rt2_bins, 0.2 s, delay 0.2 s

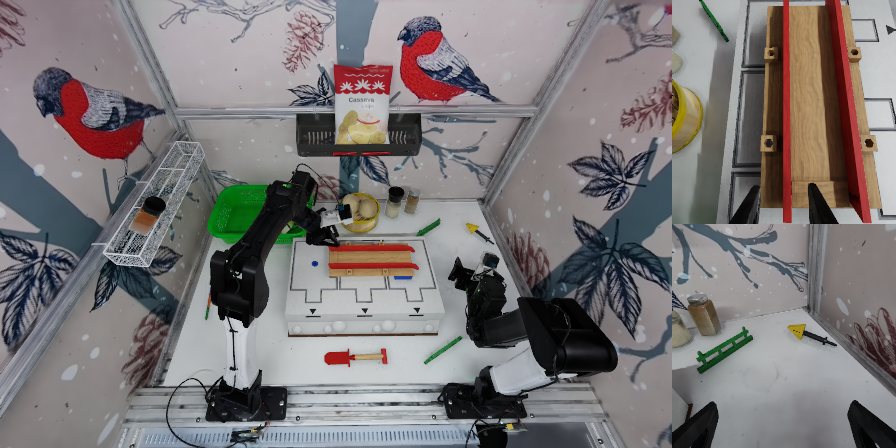R 356 -359 117, 94 -28 -19, -30 -95 -6, 93. L 393 77 209, 0 -64 -77, -100 0 0, 31. Camera -113 78 878, 65 -1 -76, -1 -100 0

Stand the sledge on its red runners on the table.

0 128 128 128 128 128 128 0 128 128 128 128 128 128 172
